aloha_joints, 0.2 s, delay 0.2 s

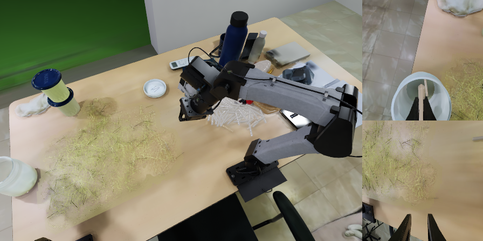R joints 34 69 62 -57 -12 40, 214 -162 181, 25 41 -88, 0 -91 -42, 24. L joints 20 76 60 -41 4 5, 326 455 167, 54 13 -83, 24 -97 1, 7. Camera -107 -8 742, 48 -21 -85, -42 -91 -1
[0.346, 1.326, 1.054, -0.708, 0.061, 0.087, 0.08, 0.602, 1.207, 1.078, -0.987, -0.201, 0.699, 0.26]

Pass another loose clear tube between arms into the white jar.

[0.345, 1.329, 0.988, -0.633, 0.059, 0.086, 0.00, 0.602, 1.207, 1.078, -0.987, -0.201, 0.699, 0.26]
